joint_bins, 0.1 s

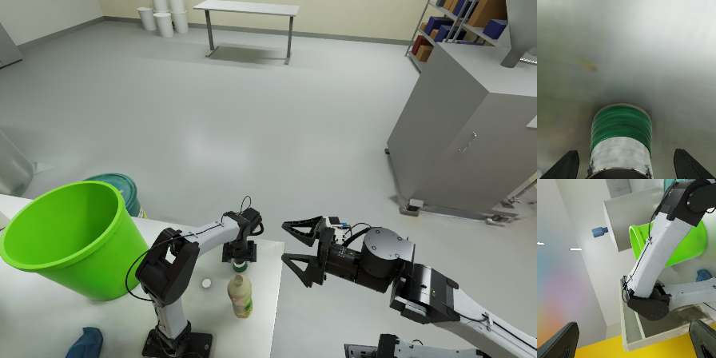R joints 66 61 77 -26 -2 102, 138 14 439, 37 92 -17, -26 -7 -96, 91. L joints -30 102 66 -54 0 -35, 269 156 44, 0 0 -100, 9 -100 0, 74. Camera -105 51 884, 69 3 -72, 7 -100 3

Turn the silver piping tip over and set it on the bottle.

128 128 128 128 128 128 254 128 128 128 128 128 128 207
